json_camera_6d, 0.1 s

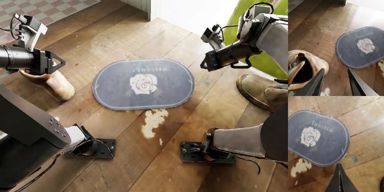R 243 -126 521, -29 6 96, 90 -31 29, 0. L -314 -123 447, 25 -20 95, 95 25 -20, 58. Camera 546, -3 -52 -85
{"right": {"position": [0.243, -0.126, 0.521], "rotation": [-0.318, -0.947, -0.035, 0.903, -0.314, 0.294], "gripper": 0.000}, "left": {"position": [-0.314, -0.123, 0.447], "rotation": [0.197, -0.948, -0.250, 0.948, 0.249, -0.197], "gripper": 0.058}}

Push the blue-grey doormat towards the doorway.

{"right": {"position": [0.218, -0.143, 0.515], "rotation": [-0.359, -0.920, -0.159, 0.875, -0.391, 0.286], "gripper": 0.000}, "left": {"position": [-0.315, -0.123, 0.447], "rotation": [0.200, -0.948, -0.247, 0.948, 0.251, -0.196], "gripper": 0.058}}
